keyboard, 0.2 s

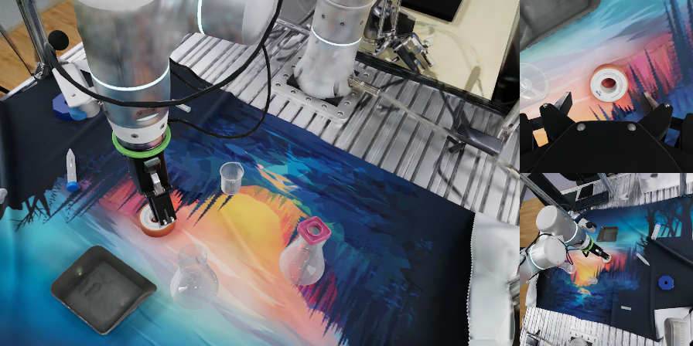R -135 707 447, -1 100 -1, -52 0 85, 95. Camera 782, 7 79 60, 100 -9 0

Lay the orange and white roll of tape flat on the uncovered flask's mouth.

> f12 x1
